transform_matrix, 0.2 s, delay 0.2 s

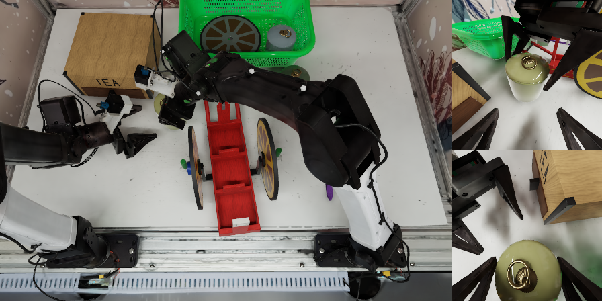R 349 146 77, 12 59 -80, 98 -20 0, 87. L 310 211 54, 45 -81 -39, -87 -50 3, 86. Camera -1 0 700, 34 0 -94, 0 -100 0
right matrix: 0.165 0.979 0.122 0.349 0.782 -0.205 0.588 0.146 0.601 -0.002 -0.799 0.077; gripper: 0.087
left matrix: 0.218 -0.868 0.447 0.310 -0.322 -0.496 -0.806 0.211 0.921 0.032 -0.388 0.054; gripper: 0.086

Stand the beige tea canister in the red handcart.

right matrix: 0.175 0.977 0.121 0.350 0.781 -0.213 0.587 0.145 0.600 -0.008 -0.800 0.080; gripper: 0.070
left matrix: 0.216 -0.868 0.446 0.310 -0.321 -0.495 -0.807 0.211 0.922 0.031 -0.386 0.055; gripper: 0.087
